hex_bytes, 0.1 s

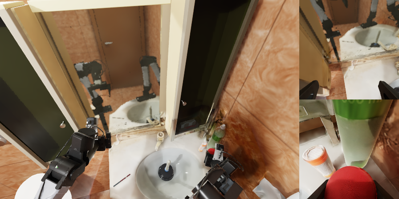R 377 833 356, 19 50 85, 97 1 -23, 60. L -246 578 342, -3 54 84, 100 1 3, 92. Camera 895, -1 71 71, 100 1 0

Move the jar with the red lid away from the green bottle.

7FD8008078008008006D4800800800800800800000
